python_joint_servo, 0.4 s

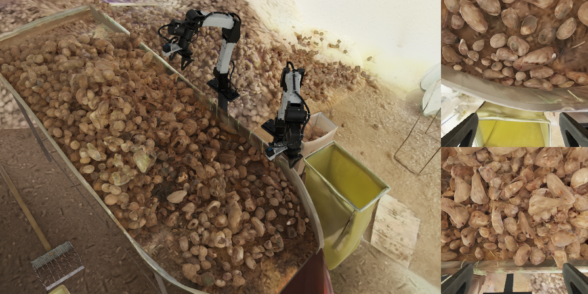R joints -13 76 98 -83 -6 -10, 275 -276 312, 48 -1 -87, -2 -100 0, 94. L joints 44 89 84 -72 3 58, 236 447 189, 20 13 -97, -22 -96 -17, 90. Camera 1114 997 1516, -42 -47 -78, -75 66 0
right.servo_j([-0.235, 1.335, 1.718, -1.457, -0.107, -0.182])
right.gripper.move(0.094)
left.servo_j([0.768, 1.555, 1.471, -1.252, 0.048, 1.006])
left.gripper.move(0.090)

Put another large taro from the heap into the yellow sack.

left.servo_j([0.375, 1.591, 1.505, -1.150, 0.119, 1.053])
left.gripper.move(0.091)
